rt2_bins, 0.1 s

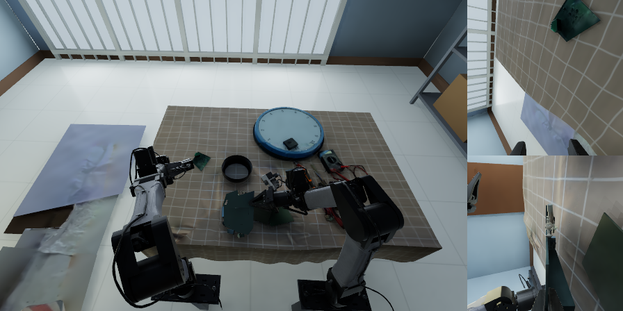R 278 25 69, -1 94 -34, 4 -34 -94, 3. L 370 350 157, 77 8 -63, -60 -24 -76, 36. Camera -108 71 824, 63 4 -78, 5 -100 -1

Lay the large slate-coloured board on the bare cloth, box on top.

0 128 134 137 127 100 139 255 123 142 128 127 128 137 153
